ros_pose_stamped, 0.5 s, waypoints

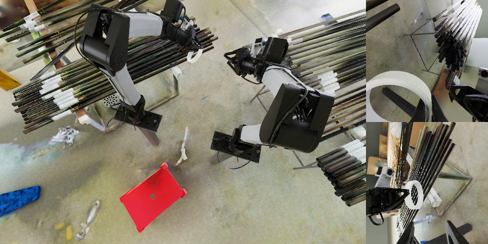R 317 -90 153, 46 76 -46, 1 -53 -85, 42. L 353 42 140, 30 -75 -59, 11 -58 80, 10. Camera -202 -49 712, 32 10 -94, 30 -96 0
right_pose: {position: {x: 0.3171, y: -0.0905, z: 0.1528}, orientation: {x: -0.848, y: 0.110, z: -0.210, w: 0.474}}
right_gripper: {position: 0.0423}
left_pose: {position: {x: 0.3528, y: 0.0425, z: 0.1396}, orientation: {x: 0.883, y: 0.119, z: 0.113, w: 0.441}}
left_gripper: {position: 0.0101}

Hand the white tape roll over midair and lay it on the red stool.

right_pose: {position: {x: 0.3012, y: -0.0552, z: 0.1820}, orientation: {x: -0.751, y: 0.091, z: -0.141, w: 0.639}}
right_gripper: {position: 0.0416}
left_pose: {position: {x: 0.3107, y: 0.0090, z: 0.2198}, orientation: {x: 0.773, y: 0.085, z: 0.086, w: 0.623}}
left_gripper: {position: 0.0000}
